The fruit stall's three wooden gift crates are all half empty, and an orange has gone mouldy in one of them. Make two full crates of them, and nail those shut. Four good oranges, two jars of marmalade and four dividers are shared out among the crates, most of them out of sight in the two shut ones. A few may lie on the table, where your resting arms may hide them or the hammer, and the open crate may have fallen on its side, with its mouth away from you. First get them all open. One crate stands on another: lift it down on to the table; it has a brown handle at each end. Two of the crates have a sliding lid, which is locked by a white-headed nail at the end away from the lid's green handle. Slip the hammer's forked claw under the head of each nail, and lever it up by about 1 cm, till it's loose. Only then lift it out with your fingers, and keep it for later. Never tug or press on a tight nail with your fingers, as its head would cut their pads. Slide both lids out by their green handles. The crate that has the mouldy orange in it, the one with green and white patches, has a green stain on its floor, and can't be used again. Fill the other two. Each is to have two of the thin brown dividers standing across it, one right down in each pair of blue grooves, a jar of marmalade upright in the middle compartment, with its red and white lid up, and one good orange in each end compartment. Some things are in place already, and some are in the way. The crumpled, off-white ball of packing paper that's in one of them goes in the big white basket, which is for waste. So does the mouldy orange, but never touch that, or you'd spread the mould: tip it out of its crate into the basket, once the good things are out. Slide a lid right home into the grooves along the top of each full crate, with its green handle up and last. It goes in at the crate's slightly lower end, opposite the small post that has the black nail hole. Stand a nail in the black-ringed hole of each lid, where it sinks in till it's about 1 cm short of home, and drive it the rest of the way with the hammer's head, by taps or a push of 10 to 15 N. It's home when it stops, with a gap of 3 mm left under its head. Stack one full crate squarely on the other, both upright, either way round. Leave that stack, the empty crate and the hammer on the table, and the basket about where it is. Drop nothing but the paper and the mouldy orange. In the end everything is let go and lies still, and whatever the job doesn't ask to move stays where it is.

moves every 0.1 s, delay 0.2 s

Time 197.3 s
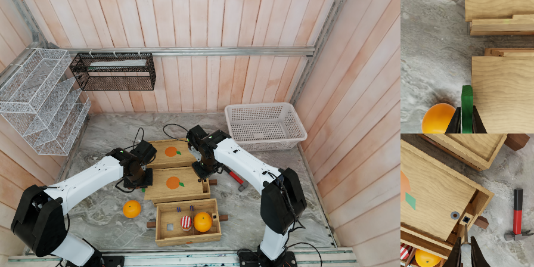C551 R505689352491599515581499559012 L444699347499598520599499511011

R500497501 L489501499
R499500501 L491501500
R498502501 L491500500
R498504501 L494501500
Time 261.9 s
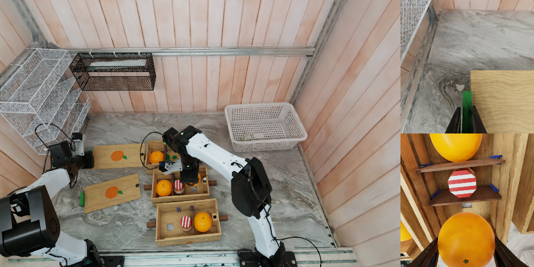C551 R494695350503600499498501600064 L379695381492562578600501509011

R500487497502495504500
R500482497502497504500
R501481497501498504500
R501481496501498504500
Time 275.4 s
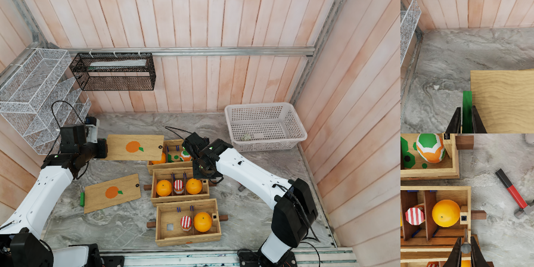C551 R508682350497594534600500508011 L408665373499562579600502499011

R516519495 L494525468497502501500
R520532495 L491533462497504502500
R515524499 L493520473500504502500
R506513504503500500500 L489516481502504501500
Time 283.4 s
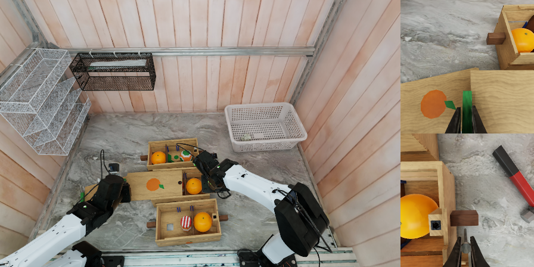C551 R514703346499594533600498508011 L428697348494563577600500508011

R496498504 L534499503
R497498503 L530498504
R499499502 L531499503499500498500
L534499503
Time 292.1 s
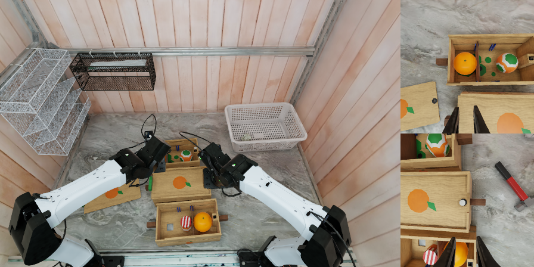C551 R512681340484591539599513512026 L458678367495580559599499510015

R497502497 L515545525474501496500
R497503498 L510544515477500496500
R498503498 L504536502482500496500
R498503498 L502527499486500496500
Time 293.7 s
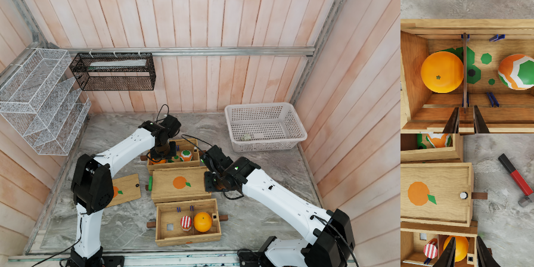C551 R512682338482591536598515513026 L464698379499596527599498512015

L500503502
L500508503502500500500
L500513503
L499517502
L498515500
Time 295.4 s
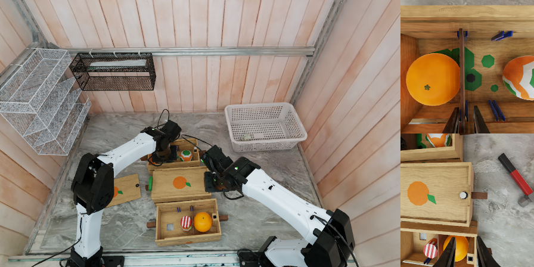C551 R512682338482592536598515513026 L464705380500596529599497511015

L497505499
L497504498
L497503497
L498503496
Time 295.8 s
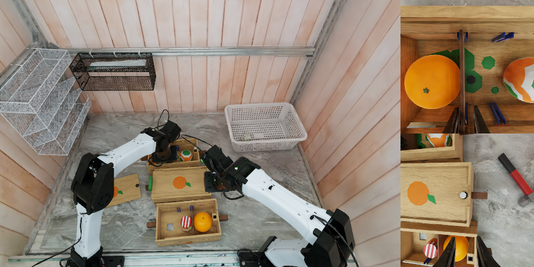C551 R512682338482592536598515513026 L464705380500595530599497511015

L498502497
L498502497
L499501496
L499501496
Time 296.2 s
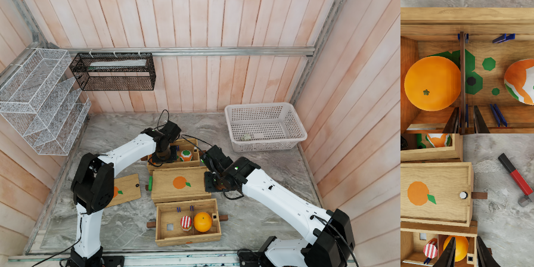C551 R512682338482592536598515513026 L464706381499595530599497511015

L499502497
L499501497
L499501497
L499501497
L499501497
L499501497
L499501497498500501493
L499501497498500501493
L500501498498500500490
L502501498499500499492
L502501499
L502501500
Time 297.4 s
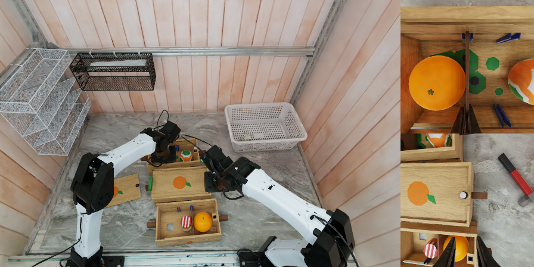C551 R512682338482592536598515513026 L463706380498596529599499512002

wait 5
R516496498501505503500 L500493498499500500498
R533492496501510507500 L498485496498500501498
R536490495502511508500 L498477496
R527489494502508507500 L498470497
R510495494500503505500 L499464500
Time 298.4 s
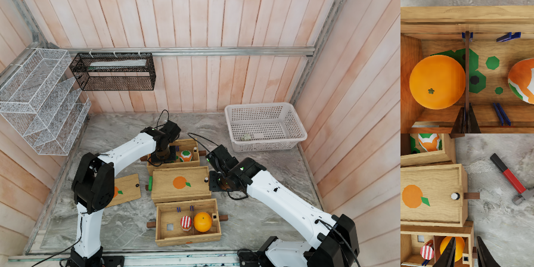C551 R520680339482590540598518503026 L463705379497597526599500512002

R502503495498500502500 L500460504504500499498
R500505495 L502457508506500499498
R500504495 L501457508506500499498
R500504496 L500455505505501499498
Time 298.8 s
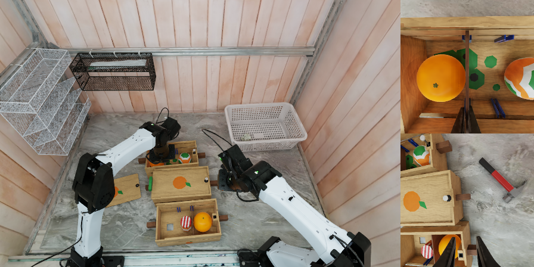C551 R523678338481589542598520501026 L462699376496598521599502512002

R500503496 L499449503505502499498
R500502497 L504433501508504497498
R499500498 L509420498511506495498
L514421481512508494498
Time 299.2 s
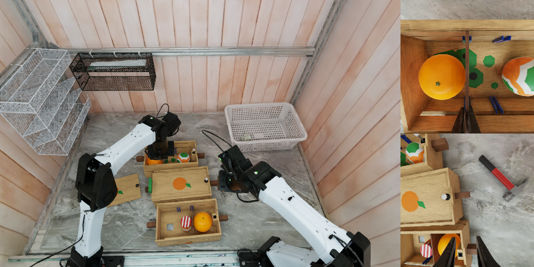C551 R523679337481590540598521501026 L461692375493598517599505512002

R500498500 L519427464512510494498
L521441444511511494498
L521444429509512493498
L519455417506513493498
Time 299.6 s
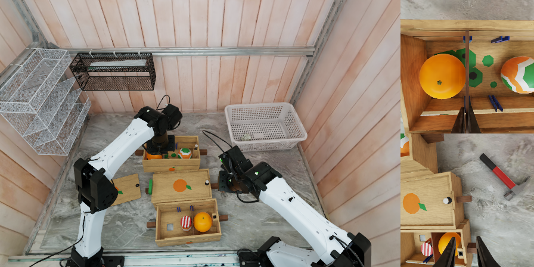C551 R522679337480589540598522501026 L465678370494597524600504509002

L521463413503513493498
L520473413503512492498
L520479417503511491498
L525491412499514489498
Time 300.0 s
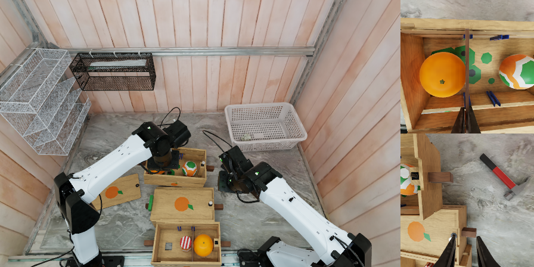C551 R522679337480589540598522501026 L470672348493595531600506502002

L531500404494519489498
L533513401490523489498
L535525397486527490497
L529528416485525491500
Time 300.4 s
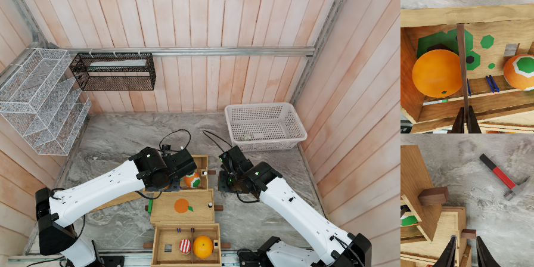C551 R523679337480589540598522501026 L473672330494591541600507499004

L524528435485523492495
L519526447482522495495
L517526449481523497495
L518523451479524499495
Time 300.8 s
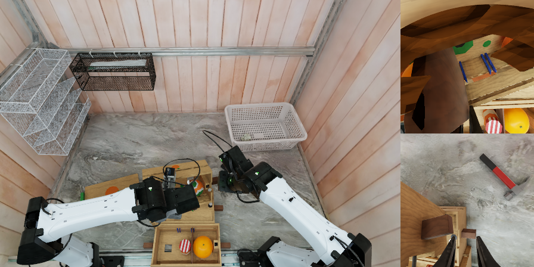C551 R523679337480589540598522501026 L475677319500589546600503495005

L518521452478524499495
L518520452478524500495
L518520452478524500495
L516520454478523500495
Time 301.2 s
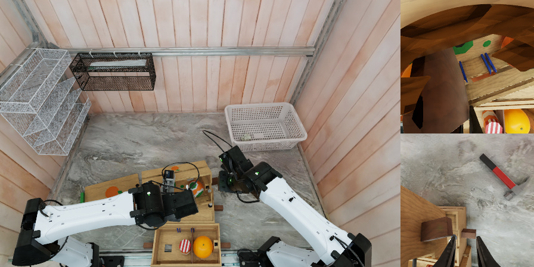C551 R523679337480589540598522501026 L476678318502588547600502493005

R498499501 L515519456479522500495
R498499501 L515519456479522500495
R498499501 L515519456479522501495
R498499501 L515519456479522501495
R498499501 L515519456479522501495
R498499501 L515519456479522500495
L515519456479522500495
L515519456479522500495
L515519456479522500495
L515519456479522500495
R500500500 L500500500500500500495
hold
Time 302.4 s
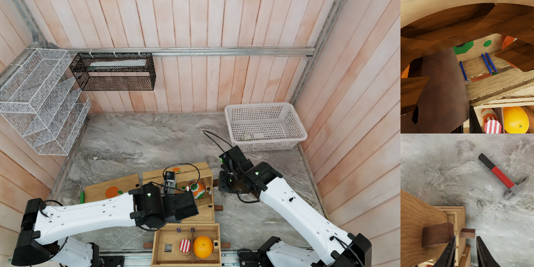C551 R523679337480590540598521501026 L476679317502588547600501493005

L502496503
L503496502502503499495
L504496501501503498495
L503496501501503499495
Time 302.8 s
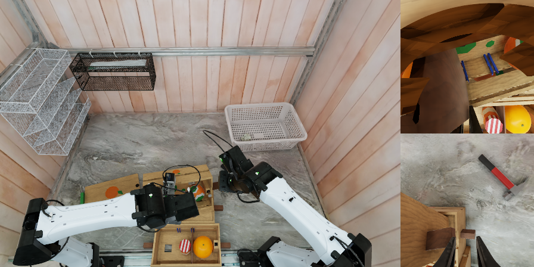C551 R523679337480589540598521501026 L476680316500589545600502495005

L504496501501503499495
R507499499500495500500 L503496502501503499495
R514497500501489499500 L503496501501503499495
R525497506506483498518 L503496501501503499495
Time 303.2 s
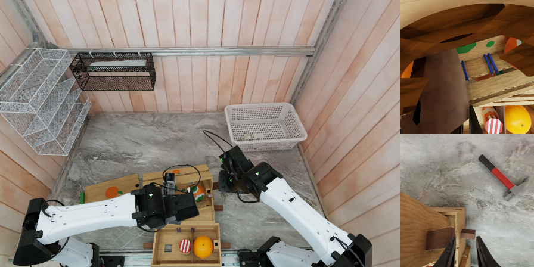C551 R523679337480589541598522501026 L476680316500589545600502495005

R531499510510477496518 L504496501501502498495
R530502512513472494509 L504496500
R524501514515468493500 L504497500
R517500514516465492500 L504497500
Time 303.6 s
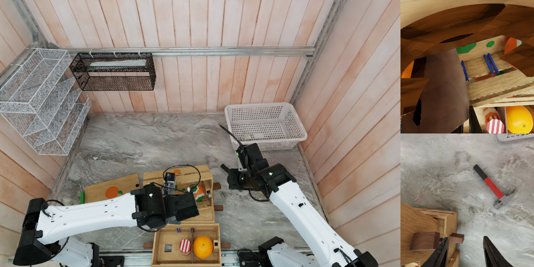C551 R534678341475585546597521514043 L475680316500589545600504493005

R514499513518465491500 L504497500
R509499511519465491500 L503497500
R507499509520466491500 L503497500
R503497507521467491500 L503497500
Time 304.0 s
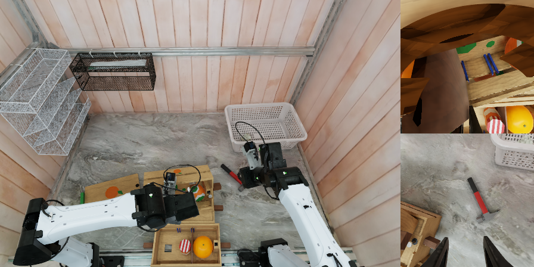C551 R542678347469580552591509541043 L476680317500589546600504492005

R501496506521469491500 L502497500
R497496504522470490500 L502497500
R496496503522471490500 L501497501
R493497501522472489500 L500497501
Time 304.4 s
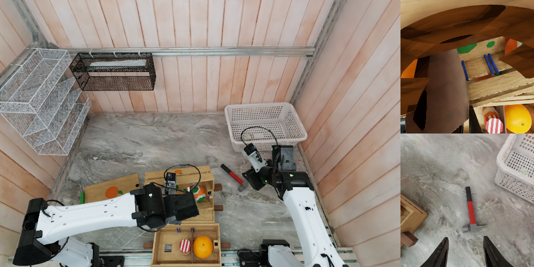C551 R545678350461572557577491563043 L476680316502589545600502492004

R491497500523473489500 L500497501
R488498498523474489500 L499497501
R487498496523476489500 L499498501
R485497495524477488500 L499498501
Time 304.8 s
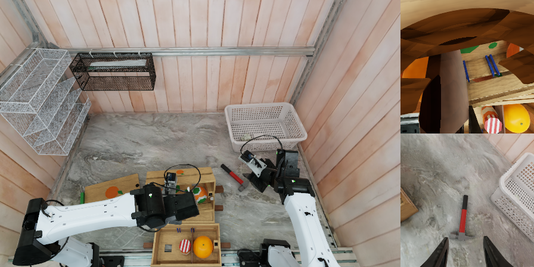C551 R544678350454563562558468575043 L476680316502589545600502492004

R483498494524479488500 L499498501
R480499492524480487500 L499498501
R477500491524480487500
R476501490525482486500
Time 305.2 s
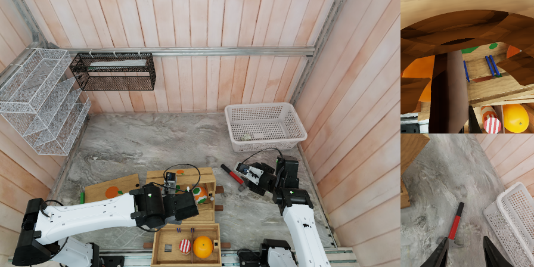C551 R541679349448554567538444574043 L476679316503589545600501492003

R477502490525484485500
R474504488524486485500
R474505487524487486500
R477506488519490488500
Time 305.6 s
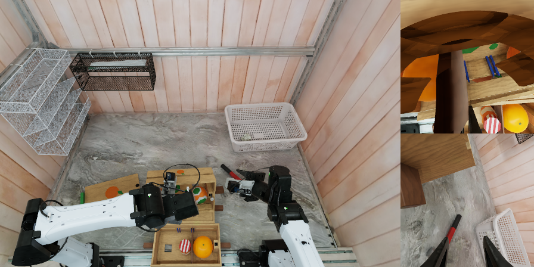C551 R532680344441543568515423562043 L476679316503589545600501493003

R483506491516494490500
R489503496512497493500
R494505498507499494500
R499504501504501496500
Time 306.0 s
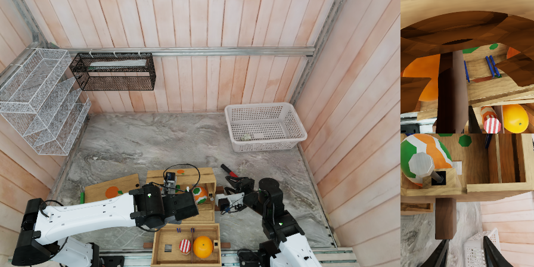C551 R524681339435535567501412547043 L476679316503589545600501493003

R501502502502501497500
R502503502
R502503501
R502503501
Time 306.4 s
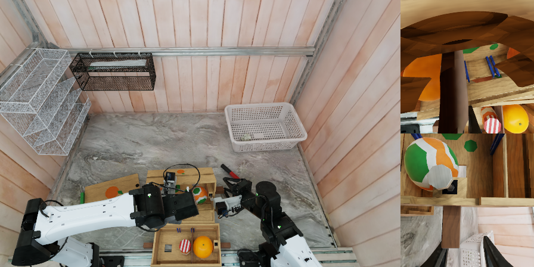C551 R523681339435534568499410544043 L476679316502589546600501493003

R502503501
R501503501
R501503500
R501503500
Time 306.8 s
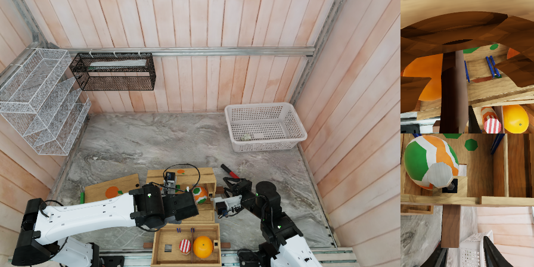C551 R523681339436534569498410543043 L476679317502589546600501493003

R500503500
R500503500
R500503500
R500502499
hold
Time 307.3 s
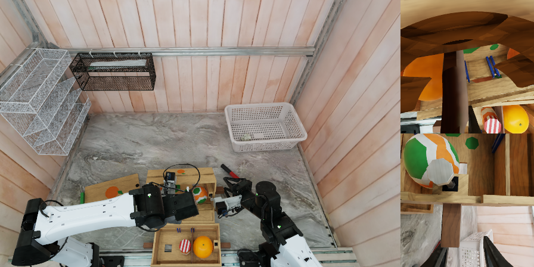C551 R523681339436535569498410544043 L476679317502589546600501493003

hold
R504505496498505499500
R509508492496510499500
R509506489496512500500
R510501490497513501500
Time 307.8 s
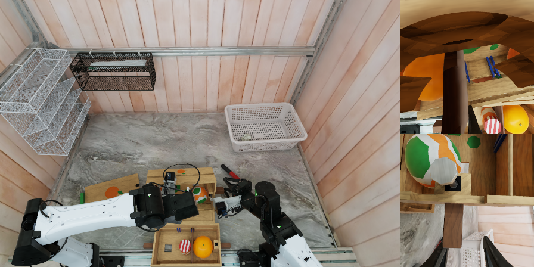C551 R523683338438537570497411545043 L476679317502589546600501493003

R503500493497510502500
R498503495497508501500
R494502498497506501500
R494500501498505501500
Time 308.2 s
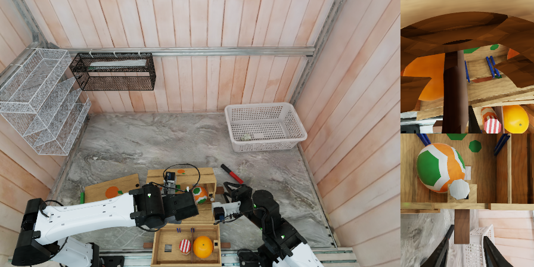C551 R523682334441536573500410545043 L476679317502589546600501493003

R497500504498505501500
R496496505500505502500
R494491504502504504500
R491490504502503504500
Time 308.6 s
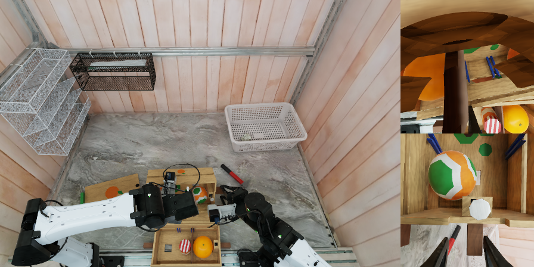C551 R521685333444540572499412548043 L476679317502589546600501493003

R493490505502503504500
R494490504502502504500
R495489504502502505500
R495488503502501505500
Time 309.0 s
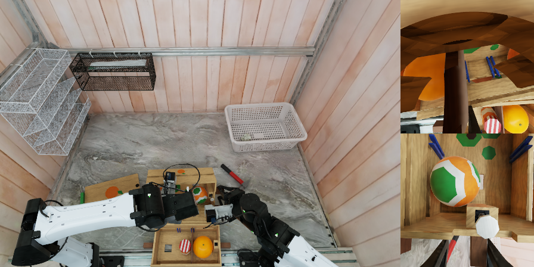C551 R518685333444541572498412548043 L476679317502589546600501493003

R496489503502501504500
R497490503502501504500
R498489502502501504500
R498489502502501504500
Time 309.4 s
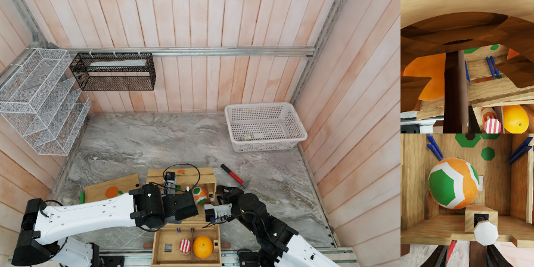C551 R518685333444540573499412548043 L476679317502589546600501493003

R498489502502501504500
R498490502502501504500
R498491502501501503500
R499493501
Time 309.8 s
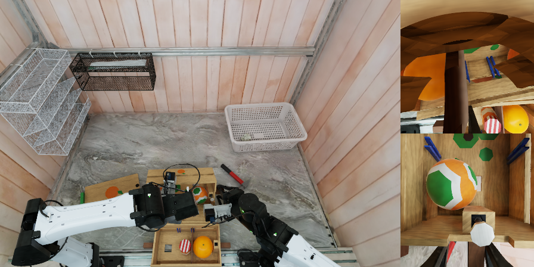C551 R517684333444539573500412547043 L476679317502589546600501493003

R499494501
R499496501
R500498500
R500500500
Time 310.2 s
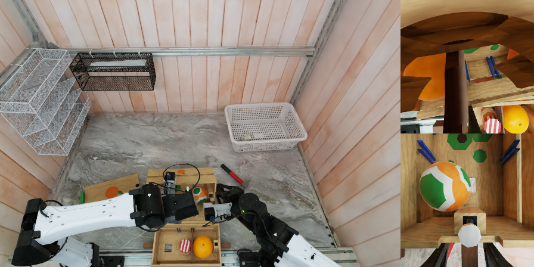C551 R517683334444537574503412547043 L476679317502589546600501493003

hold
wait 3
R500501500500500500460
R500501500500500500460
R500501500500500500479
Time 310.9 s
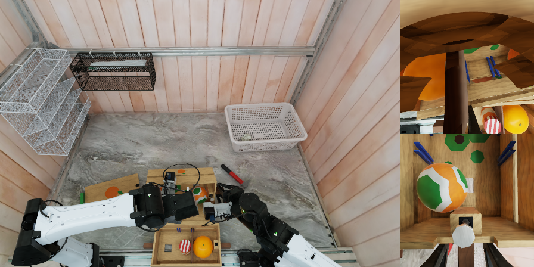C551 R517682334444537574503412547021 L476679317502589546600501493003

R500501500500500500485
R500501500500500500485
R500501500500500500485
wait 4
L500501500500500500514
L500501500500500500514
L500500500500500500511
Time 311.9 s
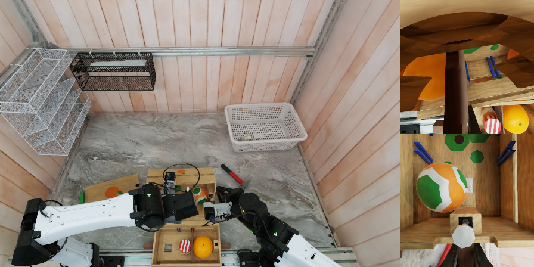C551 R517682334444537574502411546016 L476679316502589545600501492005

L501500504502497499500
L501500505502496499500
L501500505502496498500
L500494501502497499500
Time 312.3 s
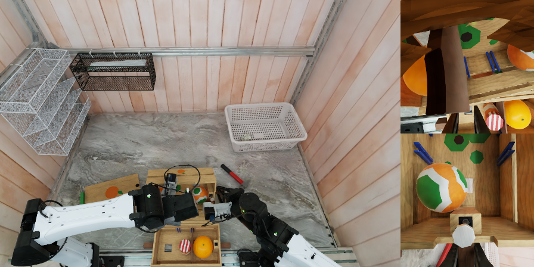C551 R517682334444537574502411546016 L476679315503590544599502489016

L499489497502497500500
L499484494502498500500
L499483492
L499484492503500501500
L499484493503500501500
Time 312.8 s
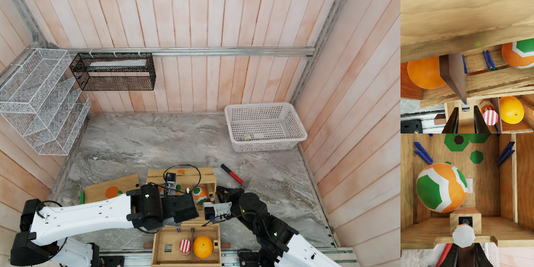C551 R517682334444537574502411546016 L477675313505590544600500490016

L499489495503500501500
L499492498503499501500
L498497500502499502500
L498499502502499502500
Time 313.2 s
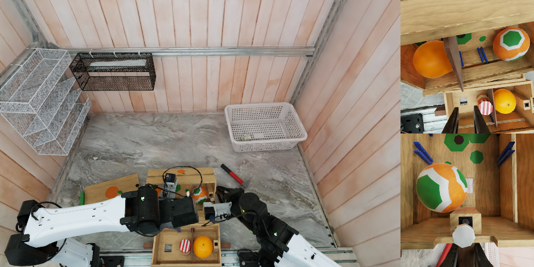C551 R517682334444537574503411546016 L478670310506589545599499489016

L498500503502499502500
L499501503502499502500
L499501503
L500501503
